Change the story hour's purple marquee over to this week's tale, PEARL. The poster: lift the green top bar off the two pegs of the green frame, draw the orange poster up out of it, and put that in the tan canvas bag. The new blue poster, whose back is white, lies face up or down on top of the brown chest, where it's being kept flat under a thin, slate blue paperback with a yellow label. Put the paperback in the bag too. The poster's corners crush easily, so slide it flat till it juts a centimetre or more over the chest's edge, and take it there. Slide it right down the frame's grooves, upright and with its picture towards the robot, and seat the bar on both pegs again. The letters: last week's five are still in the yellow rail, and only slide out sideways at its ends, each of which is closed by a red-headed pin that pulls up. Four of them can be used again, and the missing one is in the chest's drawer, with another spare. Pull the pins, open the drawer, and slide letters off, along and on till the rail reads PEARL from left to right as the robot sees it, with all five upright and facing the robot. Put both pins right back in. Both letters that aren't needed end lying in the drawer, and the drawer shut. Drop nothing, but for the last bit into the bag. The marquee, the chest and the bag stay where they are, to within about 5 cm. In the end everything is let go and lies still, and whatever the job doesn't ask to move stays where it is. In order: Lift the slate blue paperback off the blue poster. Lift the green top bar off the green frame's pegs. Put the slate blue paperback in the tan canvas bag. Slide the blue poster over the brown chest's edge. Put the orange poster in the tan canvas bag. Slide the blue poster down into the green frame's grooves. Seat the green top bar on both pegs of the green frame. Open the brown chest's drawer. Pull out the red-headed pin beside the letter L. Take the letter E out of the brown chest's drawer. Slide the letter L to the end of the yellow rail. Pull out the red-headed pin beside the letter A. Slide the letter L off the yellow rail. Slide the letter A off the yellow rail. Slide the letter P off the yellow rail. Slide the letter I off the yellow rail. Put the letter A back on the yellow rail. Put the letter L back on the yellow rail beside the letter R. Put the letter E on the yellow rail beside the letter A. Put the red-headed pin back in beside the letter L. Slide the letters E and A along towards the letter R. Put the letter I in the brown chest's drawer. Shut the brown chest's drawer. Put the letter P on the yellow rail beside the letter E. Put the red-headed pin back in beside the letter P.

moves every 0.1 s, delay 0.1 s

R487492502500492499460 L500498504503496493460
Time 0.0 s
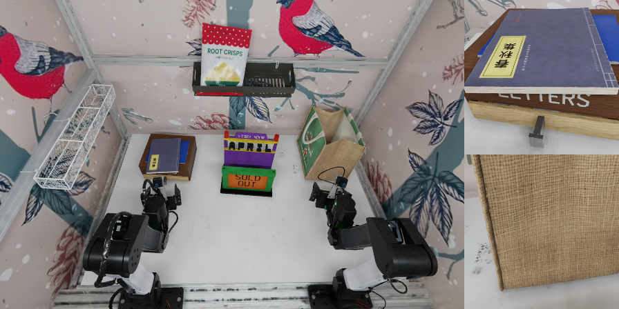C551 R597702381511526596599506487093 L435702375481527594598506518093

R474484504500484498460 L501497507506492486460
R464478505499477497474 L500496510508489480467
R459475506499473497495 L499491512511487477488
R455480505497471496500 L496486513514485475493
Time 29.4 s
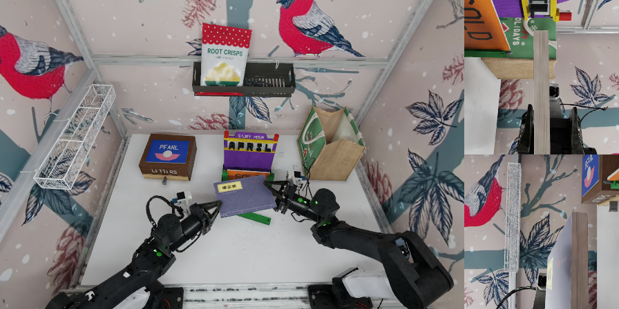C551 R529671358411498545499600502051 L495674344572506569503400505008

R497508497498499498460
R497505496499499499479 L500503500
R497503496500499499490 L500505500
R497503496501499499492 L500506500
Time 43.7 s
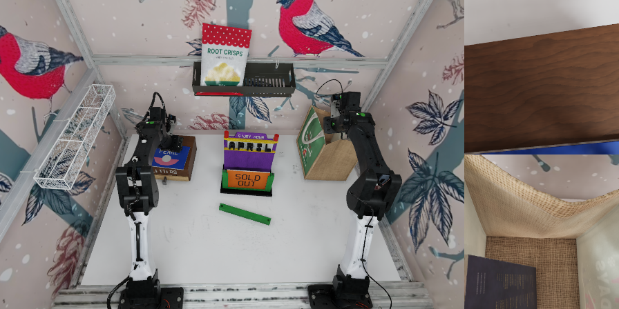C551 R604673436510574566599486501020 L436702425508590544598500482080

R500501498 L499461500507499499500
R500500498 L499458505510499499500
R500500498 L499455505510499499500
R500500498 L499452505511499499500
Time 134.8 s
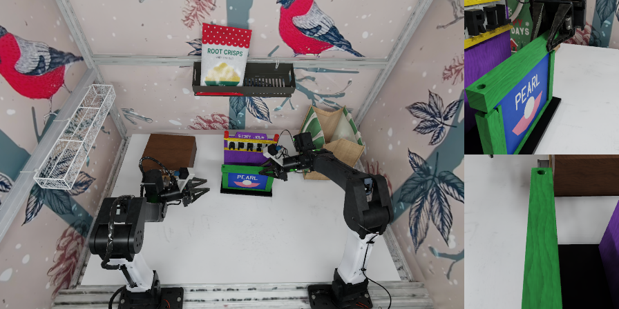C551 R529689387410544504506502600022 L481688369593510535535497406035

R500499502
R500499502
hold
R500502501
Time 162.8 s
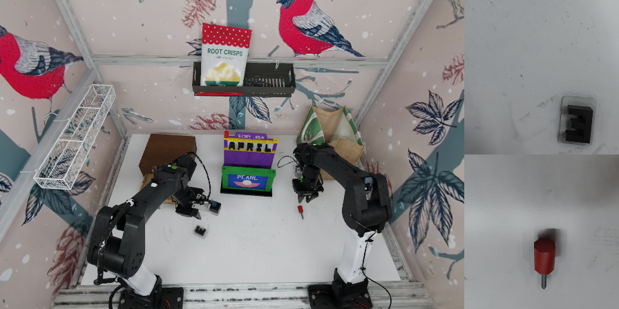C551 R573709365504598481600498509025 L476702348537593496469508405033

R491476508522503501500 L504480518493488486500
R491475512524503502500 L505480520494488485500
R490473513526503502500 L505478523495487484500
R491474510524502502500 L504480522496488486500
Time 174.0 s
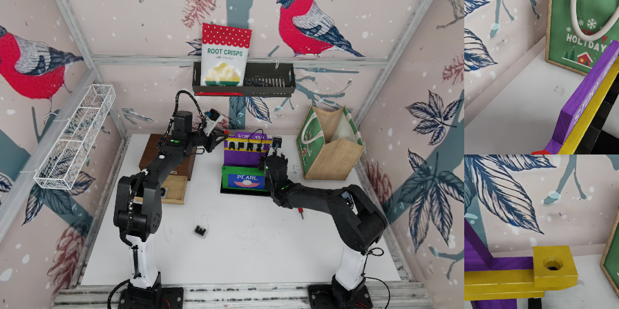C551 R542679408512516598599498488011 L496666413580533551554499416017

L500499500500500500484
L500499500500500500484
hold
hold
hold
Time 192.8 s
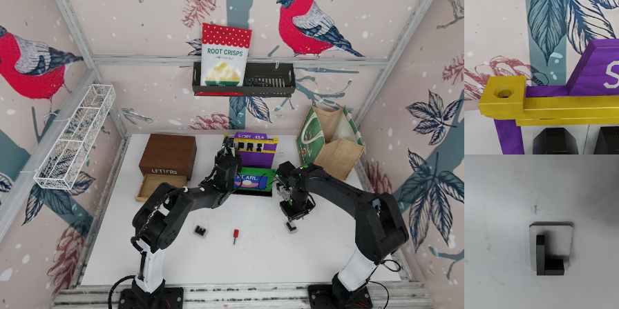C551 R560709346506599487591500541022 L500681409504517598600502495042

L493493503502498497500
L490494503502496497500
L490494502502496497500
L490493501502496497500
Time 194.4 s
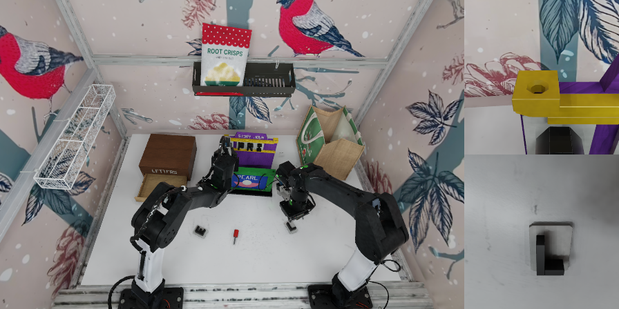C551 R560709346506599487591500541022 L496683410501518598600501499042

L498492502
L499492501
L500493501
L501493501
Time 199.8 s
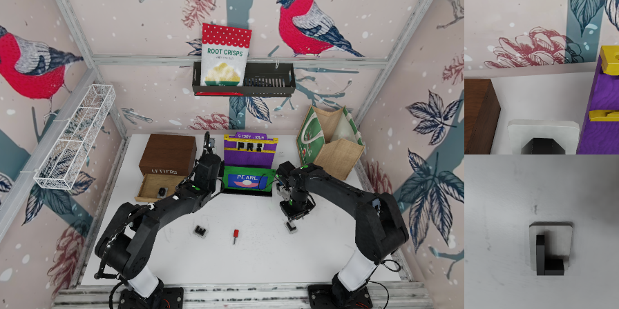C551 R560709346506599487591500541022 L482677395499535593600504499023

L494510454476505505490
L495512454475505506490
L495512453474506506490
L496514453473506506490
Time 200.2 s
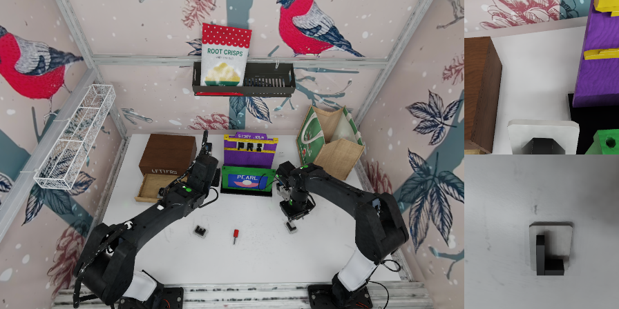C551 R560709346506599487591500541022 L480677382502554584599507493023

L497516452471506506490
L500521453470506507490
L502525454469506507490
L504529457469505508490
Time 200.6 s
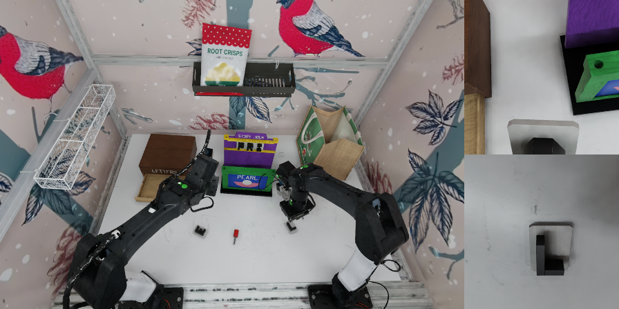C551 R560709346506599487591500541022 L480680369504574567598509484023

L505533460469505508490
L508538464469505508490
L510538466469505508490
L514537470470505508490
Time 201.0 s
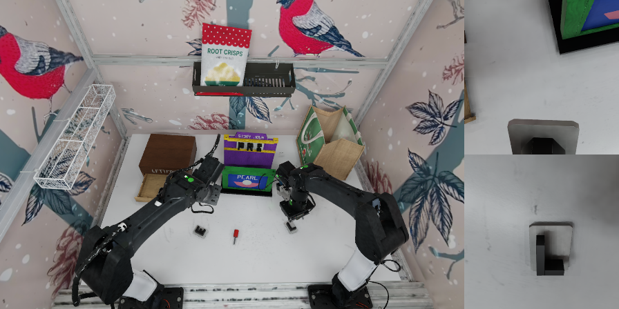C551 R560709346506599487591500541022 L482688359503590544597509476023

L517537473471506507490
L518538474472506507490
L517539474471506507490
L517540475472506507490
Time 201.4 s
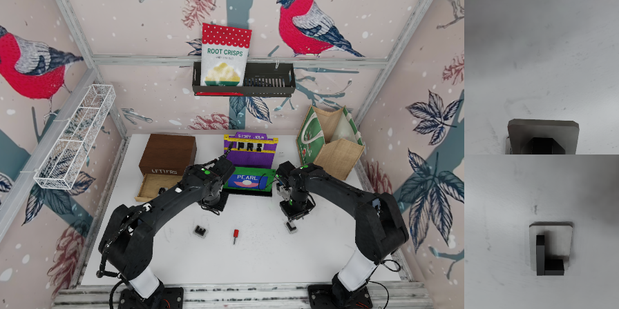C551 R560709346506599487591500541022 L487699353500598518595506468023

L516542476473505507490
L511532478479504506490
L506530481484504505490
L503526484488503504490
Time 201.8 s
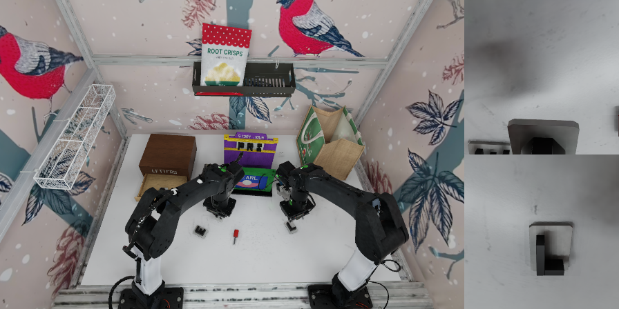C551 R560709346506599487591500541022 L492711349497600497593502463023

L502527486489503505490
L500525487491503505490
L499525489493502504490
L498522491495501503490
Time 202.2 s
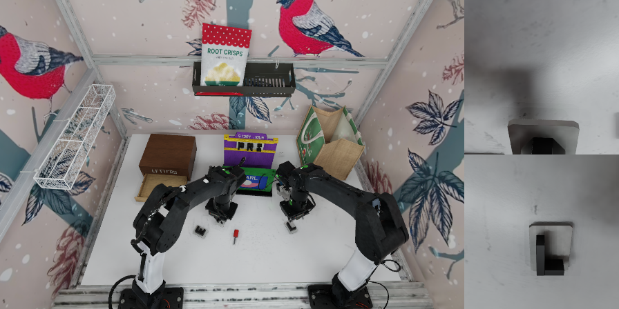C551 R560709346506599487591500541022 L493717347495599490592501462023

L497522492495501503490
L497521492495501504490
L496521492495501504490
L496520492495501504490
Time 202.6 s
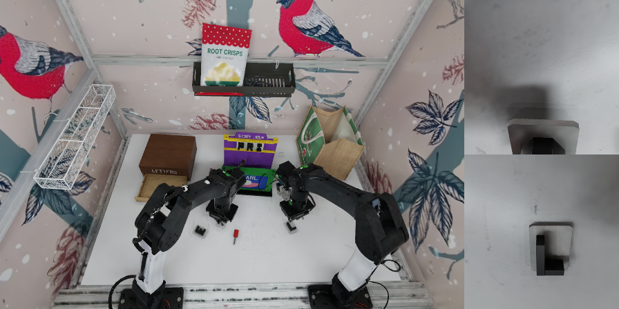C551 R560709346506599487591500541022 L494720347496599490592500462023

L495517492495501504490
L496514492495501504490
L497510492495501504490
L498508491495501504490
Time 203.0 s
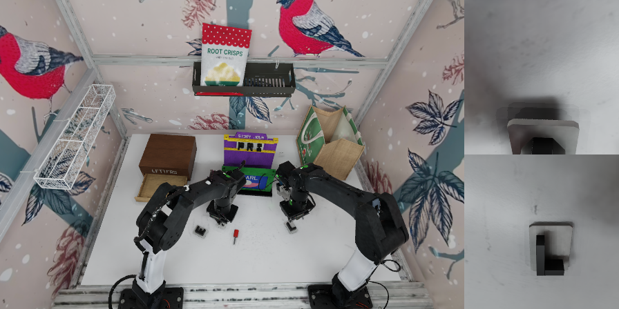C551 R560709346506599487591500541022 L494722347497600491592500462023

L497508491495501504490
L497508492495501504490
L497508492495501504490
L497508491495501504490
L497508492495501504490
L497508492495501504490
L497507492496501504490
L498503494497501503490
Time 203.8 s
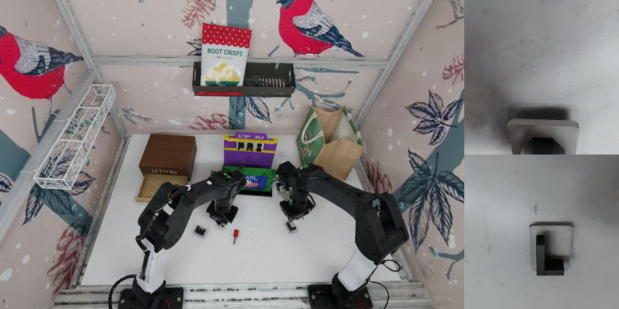C551 R560709346506599487591500541022 L494723347495599488592500461023

L498500496
L498500498
hold
hold
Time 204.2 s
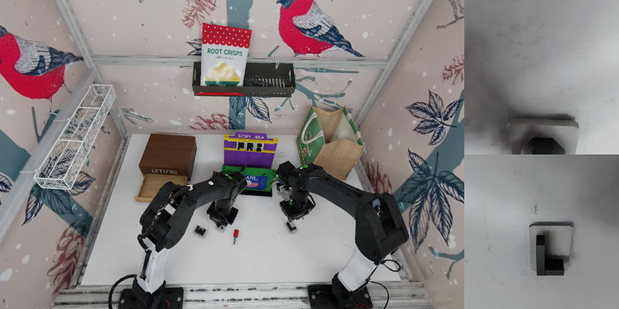C551 R560709346506599487591500541022 L493724345493599486592501461023

hold
hold
L500500502501500500518
L500500501501500500518
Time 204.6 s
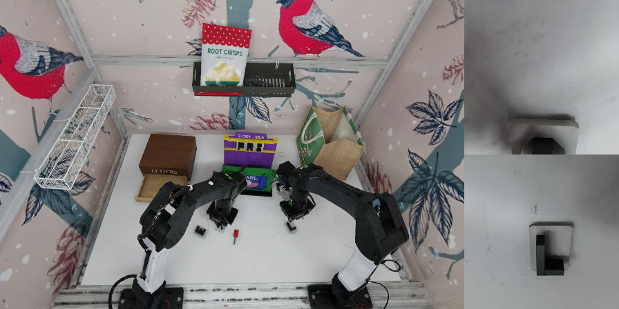C551 R560709346506599487591500541022 L493724345493599486592501461025

L500500501500500500513
hold
hold
hold
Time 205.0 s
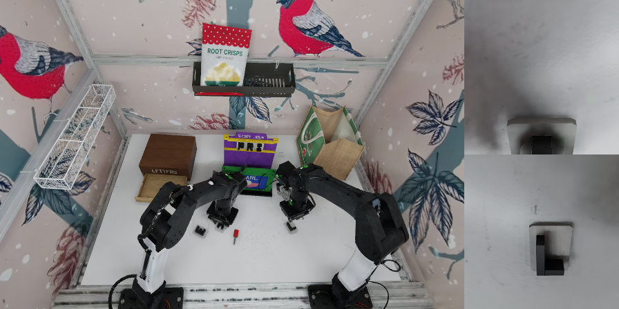C551 R560709346506599487591500541022 L494724345493599486592501461040

L502487502501500499500
L503475504503500498500
L502468503502499498500
L500466500
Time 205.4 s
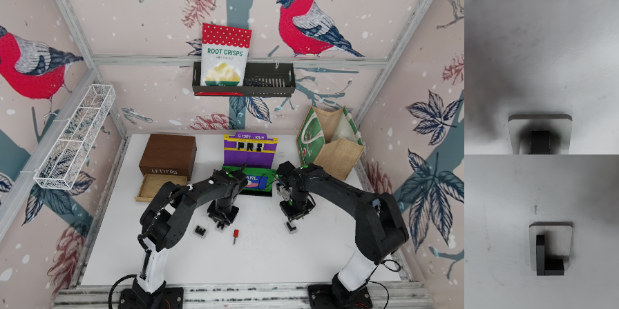C551 R560709346506599487591500541022 L494721346493599487592501461040

L499456500505498498500
L500447503509498497500
L501451506516496496500
L503460509521495495500
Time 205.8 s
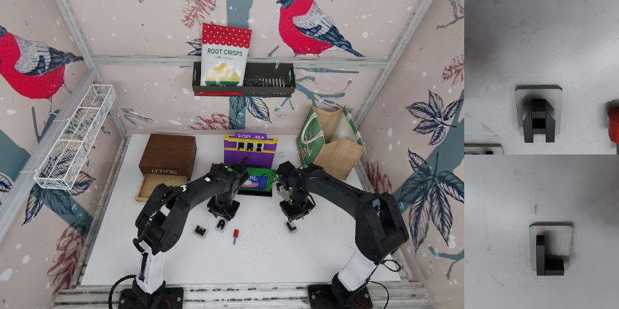C551 R560709346506599487591500541022 L495711347496599491592500461040

L503469512524494495500
L505476517526493494500
L507477522528492493500
L509474526530491492500
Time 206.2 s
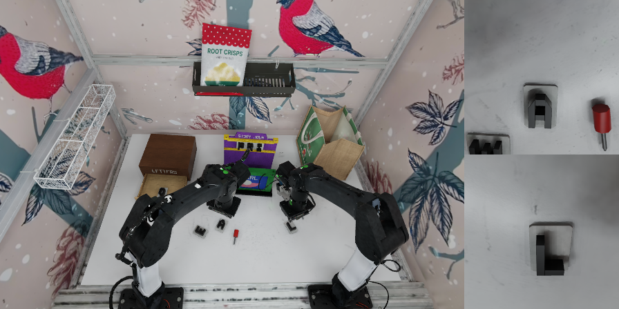C551 R560709346506599487591500541022 L496702349499599510593504464040

L511471529532491491500
L511469531532491490500
L511467533533491490500
L511466535533491489500
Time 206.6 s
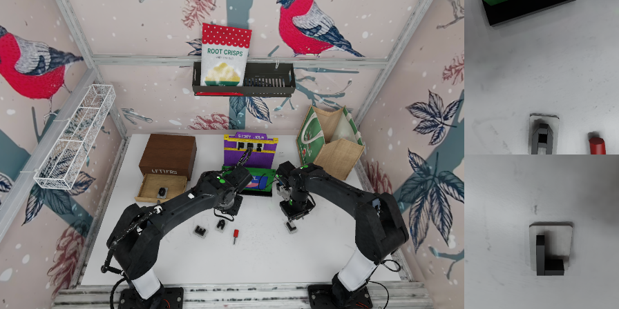C551 R560709346506599487591500541022 L499697354503594534595509470040

L511464536533491489500
L511462537534491489500
L511460539534491488500
L510458540535491487500
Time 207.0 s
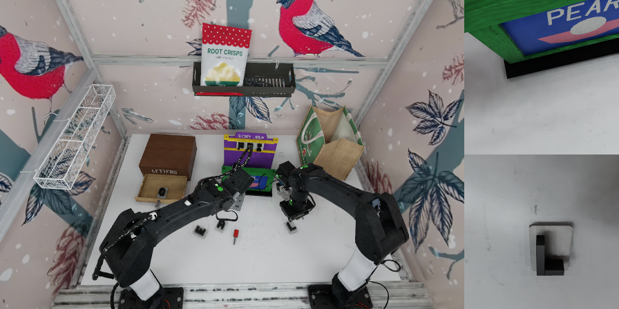C551 R560709346506599487591500541022 L501692362505582557597511476040

L509460542534492488500
L509461543534492489500
L510458543535492488500
L510457543535492488500
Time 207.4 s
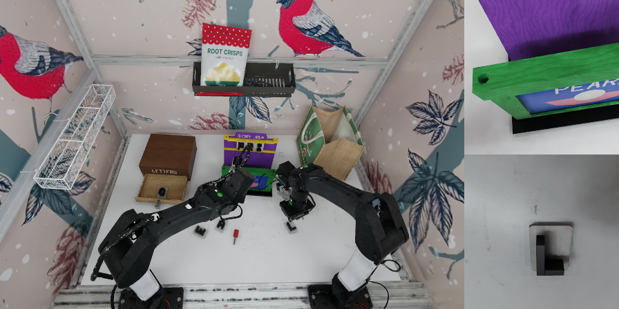C551 R560709346506599487591500541022 L504686373506563577598510484040

L509461542533493489500
L508461541532493489500
L507461544531493488500
L505460545530493488500
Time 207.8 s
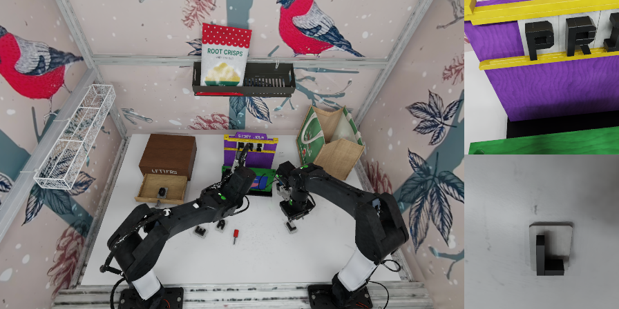C551 R560709346506599487591500541022 L508680384506541591599507490040

L503465534524494489500
L502471530520496490500
L502472527516497490500
L501477527514498491500
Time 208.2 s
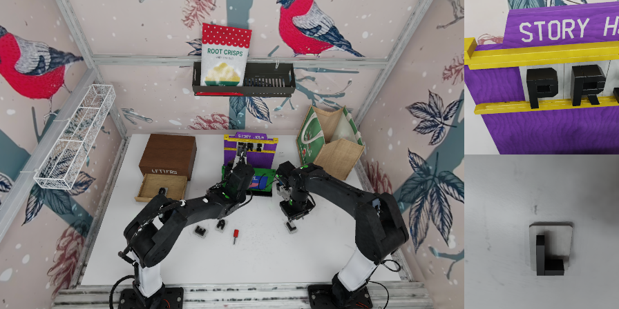C551 R560709346506599487591500541022 L510679394504526596600506494040

L500480519511499493500
L501484514509500494500
L503484512508500494500
L503485513507500494500
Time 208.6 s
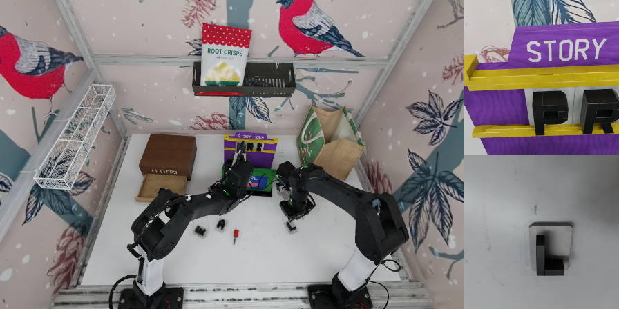C551 R560709346506599487591500541022 L509680399502522598600504496040

L501487513507500494500
L500488512506500494500
L501488512506500494500
L502487511507501494500
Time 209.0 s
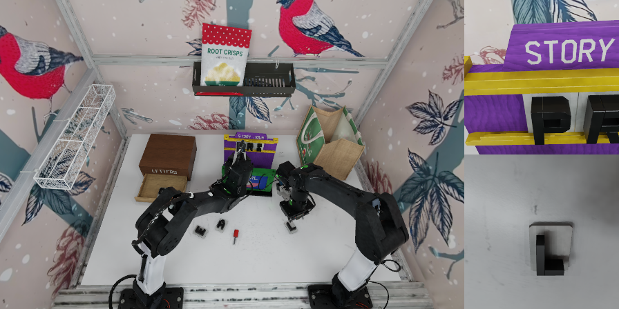C551 R560709346506599487591500541022 L509681402502521598600504497040

L502485508507501494500
L501484505506501495500
L499483503506500495500
L499483502506500495500
